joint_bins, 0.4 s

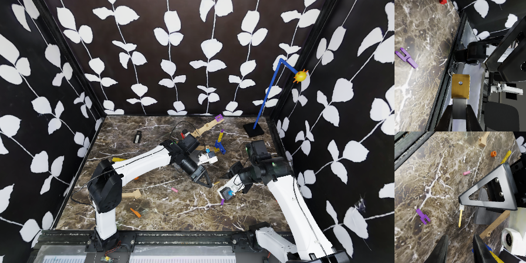R joints 13 61 66 -75 -33 -115, 179 -167 226, 16 60 -79, 68 51 53, 31. L joints -48 110 90 -49 59 -8, 181 -102 185, -51 -72 -47, -48 -22 85, 15. Camera -118 -48 892, 64 -1 -77, 0 -100 1

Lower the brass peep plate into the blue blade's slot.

139 111 116 148 140 172 83 128 128 128 129 129 129 0
